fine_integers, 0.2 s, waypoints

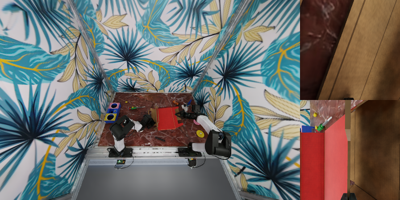R 306 -215 148, 40 74 -54, 0 -59 -81, 2. L 277 -4 16, 38 -64 -67, 36 -56 75, 0. Camera -105 62 890, 63 -2 -78, -1 -100 2
30597,-21471,14787,-21679,2347,-4526,247,27667,-446,1551,22244,6387,2622,0

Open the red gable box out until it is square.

29455,-21066,14586,-21568,2069,-4450,0,27134,-887,3282,22098,5159,2410,0
